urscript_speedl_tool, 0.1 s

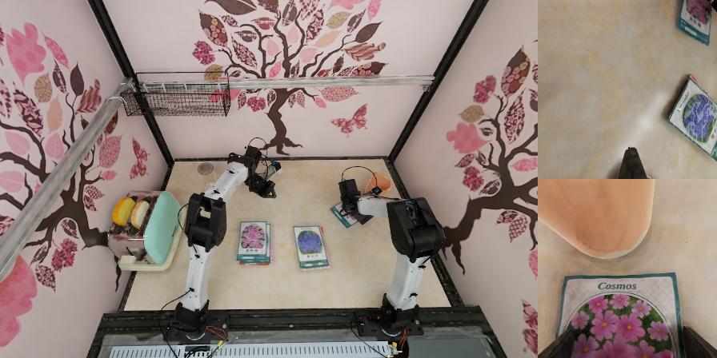R 392 860 567, 51 72 46, 54 15 -83, 88. L 13 771 566, 59 81 3, 60 -41 -69, 0. Camera 881, 0 76 65, 100 1 0

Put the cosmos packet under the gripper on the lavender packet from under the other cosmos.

speedl(in_tool([-0.006, -0.068, 0.008, 0.27, -0.06, -0.30]), a=5) # right
rq_move(15) # right
speedl(in_tool([0.000, 0.000, 0.000, 0.00, 0.00, 0.00]), a=5) # left
rq_move(254) # left
